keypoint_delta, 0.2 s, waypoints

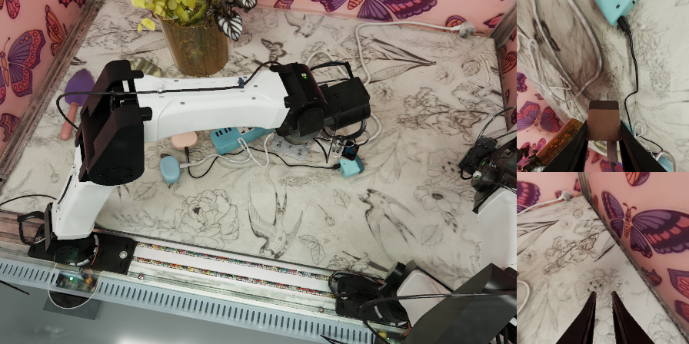R 442 580 311, 46 65 60, 79 0 -61, 24. L 73 607 378, 2 90 44, -38 42 -83, 40. Camera 700, 0 90 43, 100 0 0

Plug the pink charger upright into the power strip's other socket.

R500500500497500503504500498 L495487514487483528465521458
